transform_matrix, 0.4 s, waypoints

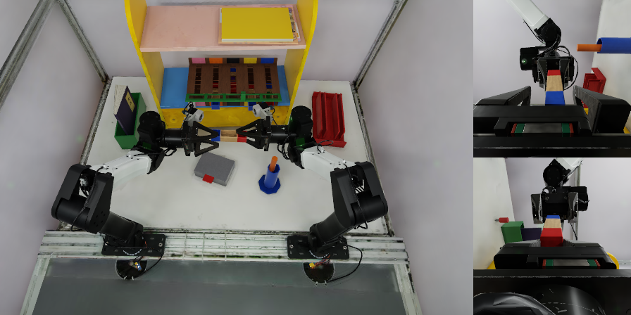R 288 -40 252, 0 100 -1, 4 1 100, 24. L 261 40 257, -2 -100 0, -1 0 -100, 55. Camera -198 -24 969, 49 -1 -87, 1 -100 1
right matrix: -0.999 0.035 0.002 0.288 0.002 0.014 1.000 -0.040 0.035 0.999 -0.014 0.252; gripper: 0.024
left matrix: -1.000 -0.006 -0.017 0.261 0.017 0.004 -1.000 0.040 0.007 -1.000 -0.004 0.257; gripper: 0.055

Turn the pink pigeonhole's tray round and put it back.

right matrix: -1.000 0.005 0.002 0.287 0.002 -0.002 1.000 -0.041 0.005 1.000 0.002 0.261; gripper: 0.019
left matrix: -1.000 -0.006 0.005 0.269 -0.005 0.000 -1.000 0.031 0.006 -1.000 0.000 0.260; gripper: 0.056
